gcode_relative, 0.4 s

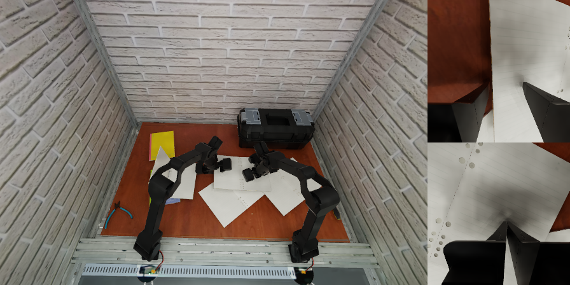R 366 -181 22, 25 8 -97, 38 -92 3, 0. L 372 30 26, 9 -32 -94, -1 -95 32, 48. Camera -122 52 890, 63 0 -78, 1 -100 1

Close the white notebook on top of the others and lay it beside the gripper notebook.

T1 G91 G1 X-0.6 Y0.2 Z0.0
T2 G91 G1 X-0.1 Y-4.5 Z9.5 A0.0 B0.0 C0.0 S47.6
